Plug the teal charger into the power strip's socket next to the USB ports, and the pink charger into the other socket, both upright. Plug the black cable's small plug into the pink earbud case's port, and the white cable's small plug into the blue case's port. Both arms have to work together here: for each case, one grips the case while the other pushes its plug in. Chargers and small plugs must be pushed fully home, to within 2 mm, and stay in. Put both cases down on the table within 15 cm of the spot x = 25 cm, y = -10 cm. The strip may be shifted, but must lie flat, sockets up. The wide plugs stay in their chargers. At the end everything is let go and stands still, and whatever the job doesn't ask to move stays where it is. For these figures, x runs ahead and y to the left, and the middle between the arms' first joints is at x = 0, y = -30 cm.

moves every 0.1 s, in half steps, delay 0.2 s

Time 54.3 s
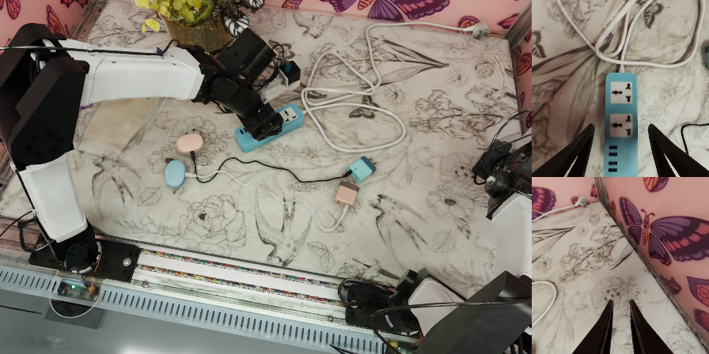C564 R612648326545565561580501440024 L504664361542587525551500414073

L501518502
L503536505
L502548503
L499552498
L498540497
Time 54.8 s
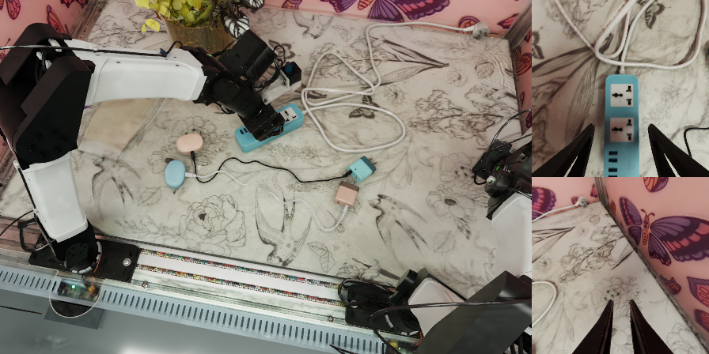C564 R612648326545565561580501440024 L505669362542587525550500414073

L499528498
L498516501
L497514499
L495512496500500500487
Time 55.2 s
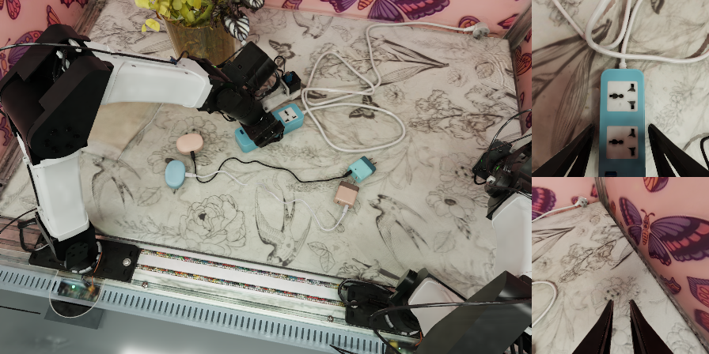C564 R612648326545565561580501440024 L505672362542587525551500414073

L494512494500500500487
L493512493498500501492
L492508495
L495506496
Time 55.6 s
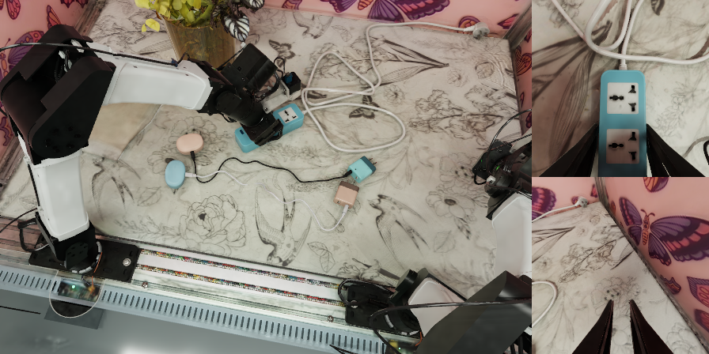C564 R612648326545565561580501440024 L505673362543587526551500414061

L495506496
L495502496498500501460
L497498499498500501460
L499498498500500500460
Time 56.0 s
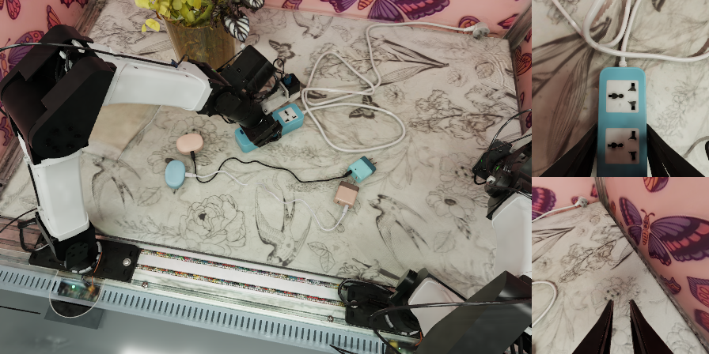C564 R612648326545565561580501440024 L504674362543587525550500414049

L499498498500500500460
L491492497500500500460
L482484495
L465486487
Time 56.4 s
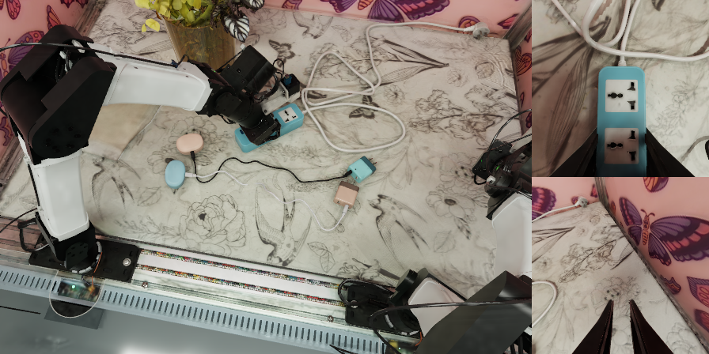C564 R612648326545565561580501440024 L504674362543587525550500414049

L448488479
L436488479
L437490484
L457496492
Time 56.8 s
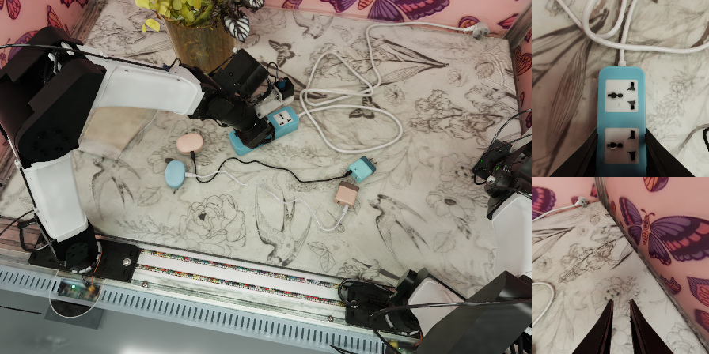C564 R612648326545565561580501440024 L499674359543587525550500413049

L475502497
L487500499499500503506
L487500499
L487502499
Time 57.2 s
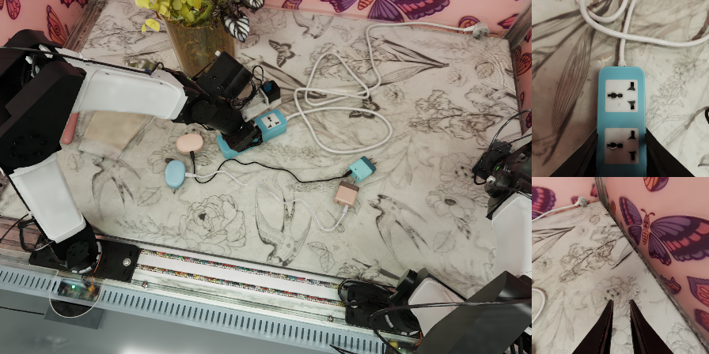C564 R612648326545565561580501440024 L495674358544586525550500413049

L487500499
L488500500
L487500499499498503523
L487500499499498503523
L493498500500498500514
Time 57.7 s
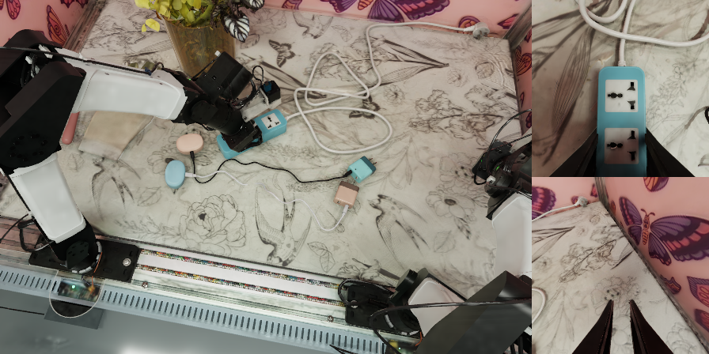C564 R612648326545565561580501440024 L494674358543587525550500413057

L502490503
L502490503
L502492503
L502492503
L502492503
L502494503
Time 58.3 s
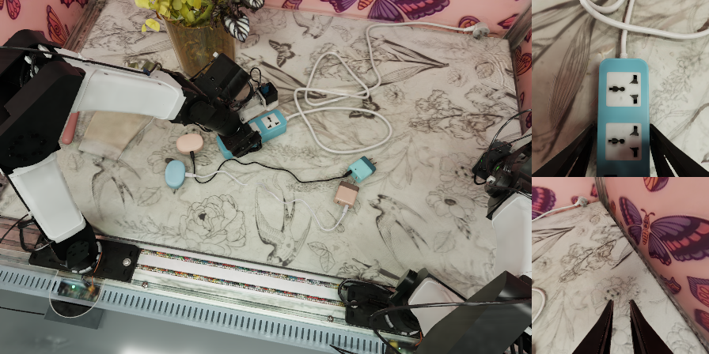C564 R612648326545565561580501440024 L493674357542587524550500413071

L501498502
L501478502
L501454502
L501432502
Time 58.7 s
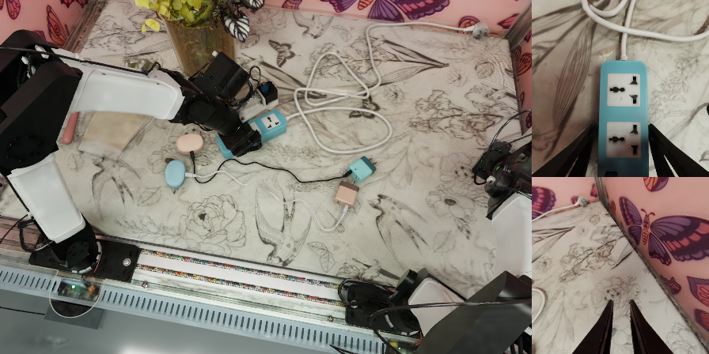C564 R612648326545565561580501440024 L493674357543587525550500413071

L506418506
L528432489507492496500
L547454465507482493500
L546478461506482494500
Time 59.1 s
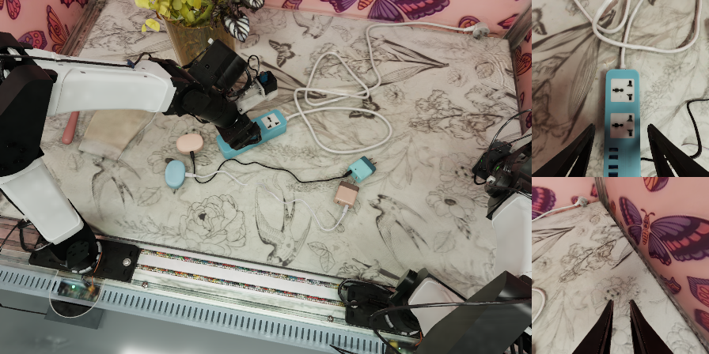C564 R612648326545565561580501440024 L494663358545586527551500414071

L556492454508478490500
L556500461511470488500
L560500464515466486500
L572494460517464482493
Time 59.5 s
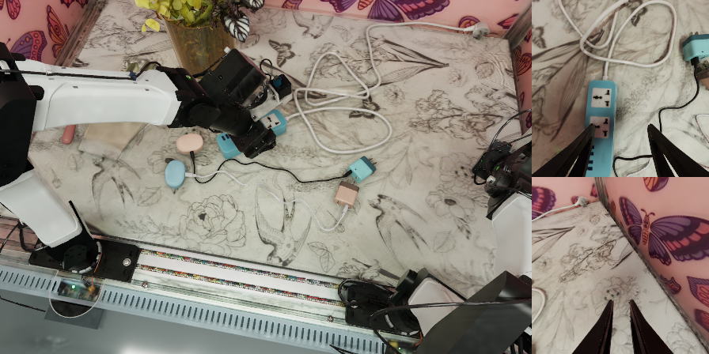C564 R612648326545565561580501440024 L501661349544584532556502417071

L574496464517462479493
L569504470517460482500
L569510470517460482500
L574504471519460481500
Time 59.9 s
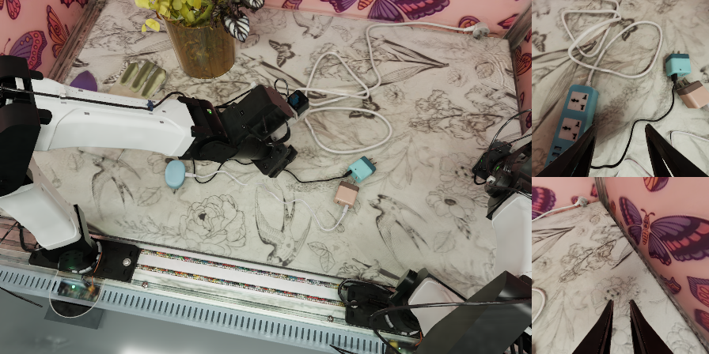C564 R612648326545565561580501440024 L512660339546578544566504425065

L579494471519460478500
L580490469521460477500
L576492467521458477500
L569498467520460480500
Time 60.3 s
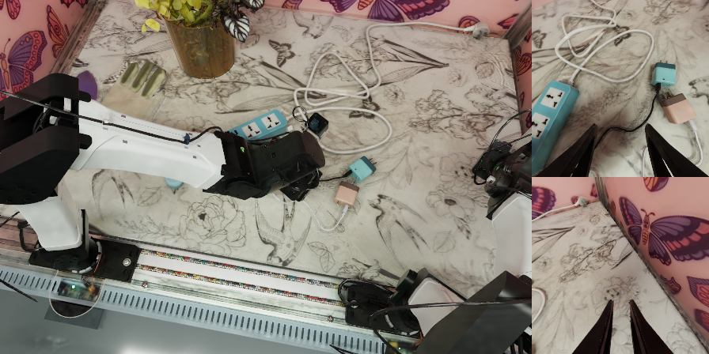C564 R612648326545565561580501440024 L523661331543571555576504435065

L560502468518462484493
L545508473517464489493
L535510480516468492500
L525512484514472496500
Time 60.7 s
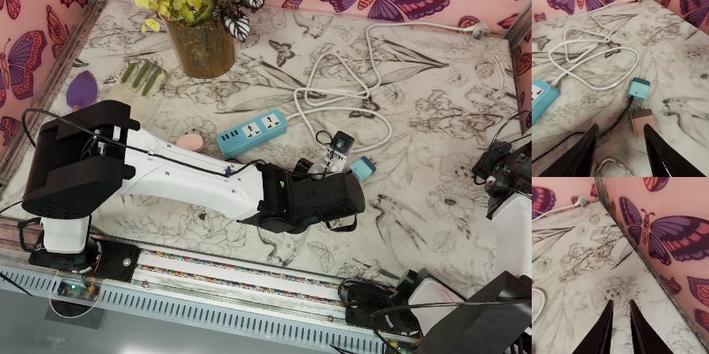C564 R612648326545565561580501440024 L535660323542562566585499447059

L517514486513476499500
L509516492512482500500
L504522495511486502500
L501528497509488503500
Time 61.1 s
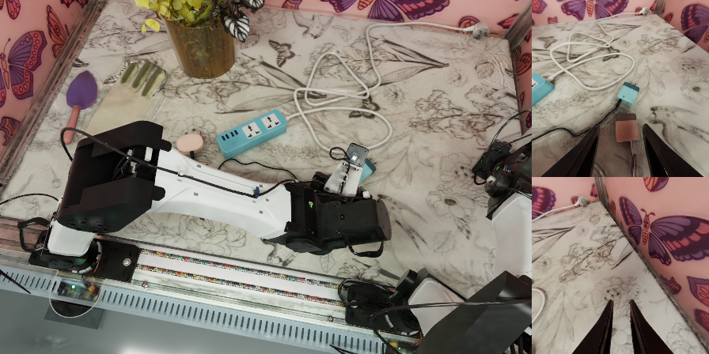C564 R612648326545565561580501440024 L540659320538557573590497456059

L507530496508490505500
L507532493508492505500
L508532490508494505500
L508530490509494503500
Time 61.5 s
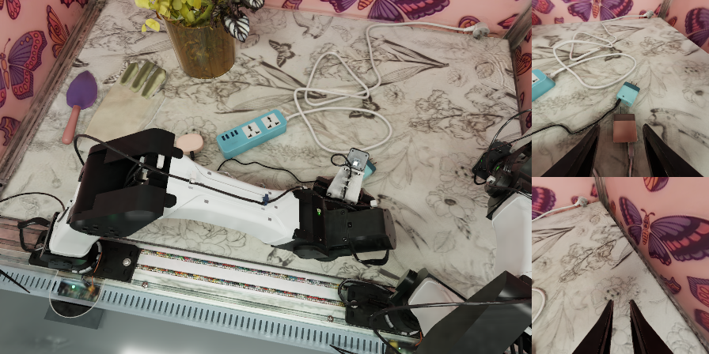C564 R612648326545565561580501440024 L541661320535556575591497459059

L505526492508494505500
L504522495508494505500
L501518497508496505500
L502518499506496506500
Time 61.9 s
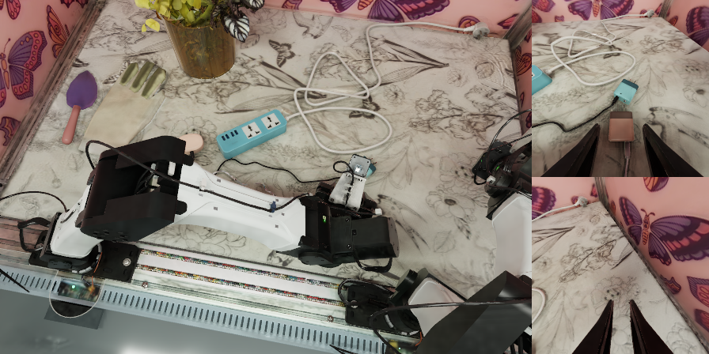C564 R612648326545565561580501440024 L542663319535555576592497460059

L501518497506498506500
L501518497506498506500
L499518498506498506500
L499512498
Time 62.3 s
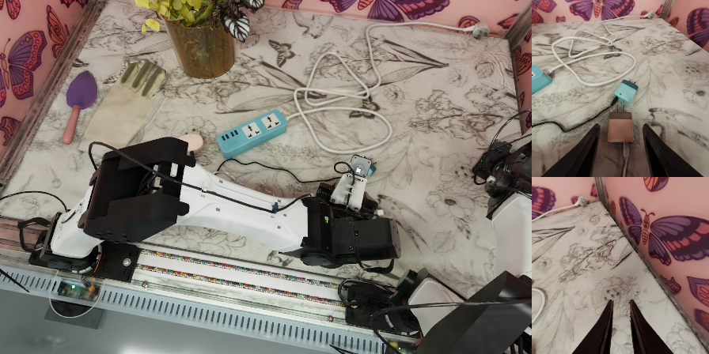C564 R612648326545565561580501440024 L542663319534555577592498461059

hold
L501496502
L501496502
hold
